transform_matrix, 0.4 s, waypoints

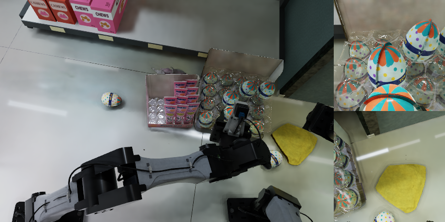R 201 -420 236, 47 -26 -84, -48 -88 0, 66. L 265 -223 124, 91 -23 -34, -24 -97 2, 47. Camera 0 -4 785, 39 -4 -92, -2 -100 3
right matrix: 0.736 -0.484 0.473 0.201 -0.407 -0.875 -0.262 -0.420 0.541 0.001 -0.841 0.236; gripper: 0.066
left matrix: 0.337 -0.238 0.911 0.265 -0.068 -0.971 -0.229 -0.223 0.939 0.015 -0.343 0.124; gripper: 0.047

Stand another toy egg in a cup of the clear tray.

right matrix: 0.730 -0.490 0.476 0.201 -0.415 -0.872 -0.261 -0.420 0.543 -0.007 -0.840 0.236
left matrix: 0.294 -0.205 0.934 0.274 -0.064 -0.979 -0.195 -0.223 0.954 -0.002 -0.301 0.119; gripper: 0.040
